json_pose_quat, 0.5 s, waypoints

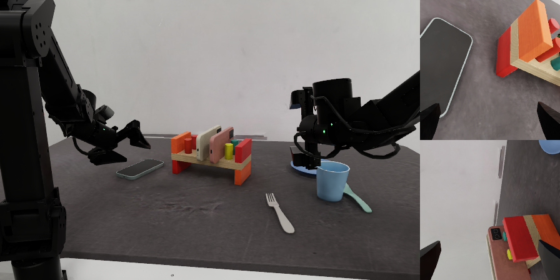R 344 -118 182, 94 26 -21, -20 -7 -98, 87. L 399 289 90, 66 -49 -57, -18 -84 51, 87. Camera -355 3 346, 96 10 -27, 10 -99 0
{"right": {"position": [0.344, -0.118, 0.182], "rotation": [0.497, -0.622, 0.468, -0.382], "gripper": 0.087}, "left": {"position": [0.399, 0.289, 0.090], "rotation": [0.284, 0.885, 0.015, 0.368], "gripper": 0.087}}

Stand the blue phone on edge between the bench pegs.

{"right": {"position": [0.337, -0.178, 0.195], "rotation": [0.445, -0.640, 0.509, -0.365]}, "left": {"position": [0.415, 0.307, 0.071], "rotation": [0.192, 0.891, -0.089, 0.402], "gripper": 0.088}}
